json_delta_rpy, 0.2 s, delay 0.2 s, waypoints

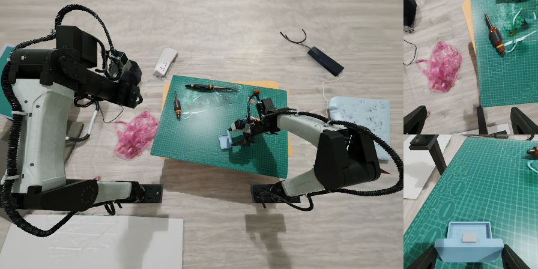R 247 -118 354, -15 82 -55, 99 13 -8, 71. L 329 281 564, 36 -11 -93, -30 -96 0, 94. Camera 39 23 998, 32 0 -95, 0 -100 0

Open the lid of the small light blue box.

{"right": {"position": {"x": 7.2, "y": 1.8, "z": 15.0}, "rotation": {"roll": 10.8, "pitch": -3.4, "yaw": 0.6}, "grip": 0.70}, "left": {"position": {"x": 0.7, "y": 0.7, "z": -0.3}, "rotation": {"roll": 0.0, "pitch": 0.0, "yaw": 0.1}}}
